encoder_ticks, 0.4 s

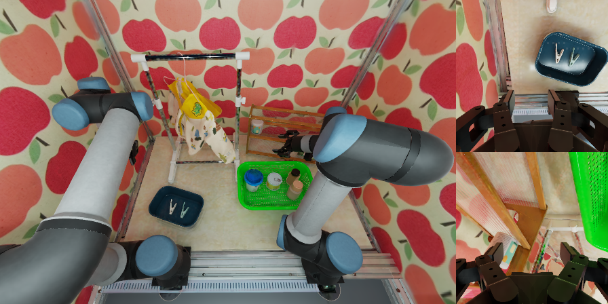R joints -205 -79 110 34 41 -86, 495 -184 205, 58 56 -59, -82 44 -38, 73. L joints -176 -105 104 -74 -89 4, 301 463 332, -26 0 -97, 0 -100 0, 44. Camera -137 63 893, 65 1 -76, -1 -100 -2
-289,1147,3299,2435,2515,1068,73,45,849,3234,1209,1035,2093,44

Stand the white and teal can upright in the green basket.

-252,1152,3327,2070,2426,1663,73,45,849,3234,1209,1035,2093,44
